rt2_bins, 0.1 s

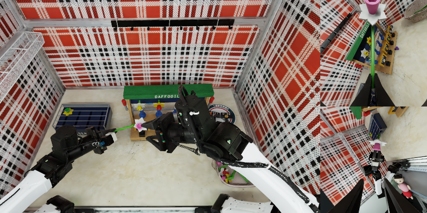R 178 -29 383, 33 81 -48, -52 -27 -81, 44. L 267 119 246, 66 -69 -29, -63 -32 -71, 7. Camera -130 -72 877, 64 1 -77, 0 -100 -1

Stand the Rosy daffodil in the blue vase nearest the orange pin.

0 128 128 128 128 128 128 133 128 129 127 128 128 129 255
